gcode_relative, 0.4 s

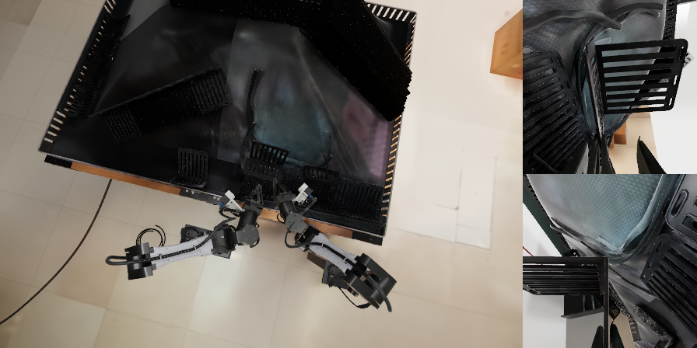R 295 91 198, 82 56 -11, -18 8 -98, 4. L 243 150 232, 99 -5 -16, 15 -14 98, 39. Camera 116 105 1134, 20 5 -98, 24 -97 0

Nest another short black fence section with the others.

T1 G91 G1 X-1.1 Y2.2 Z1.6 A0.2 B-0.4 C0.5 S0.0
T2 G91 G1 X0.2 Y-0.1 Z0.4 A-0.1 B-0.3 C0.4 S39.7
